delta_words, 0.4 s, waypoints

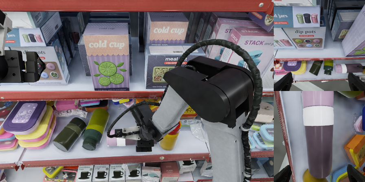R 22 629 398, -20 87 45, -3 -46 89, 93. L -278 243 347, -1 55 83, 100 0 2, 93. Camera 757, 1 68 73, 100 -1 0

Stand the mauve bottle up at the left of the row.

R right 12 down 8 tipnear 1 cw 8 tipright 17 open 1 L right 0
